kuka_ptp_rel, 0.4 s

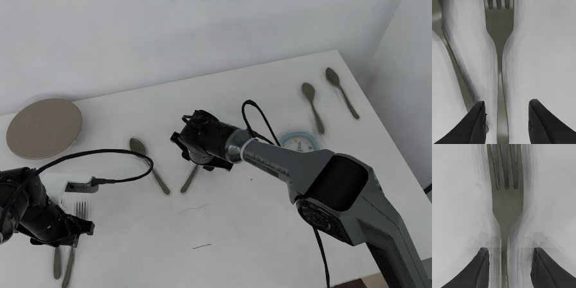R joints 37 132 -104 -15 55 86, 430 -28 23, 29 -5 -96, -64 -75 -16, 27. L joints -5 99 -61 -3 58 12, 296 274 62, -4 1 -100, -28 -96 0, 27. Camera 13 44 770, 51 -13 -85, -25 -97 0

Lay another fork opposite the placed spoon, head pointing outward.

R: PTP_REL {A1 -0.03, A2 -1.48, A3 -2.09, A4 0.53, A5 3.47, A6 -1.03}
R: GRIP(26.9)
L: GRIP(27.2)
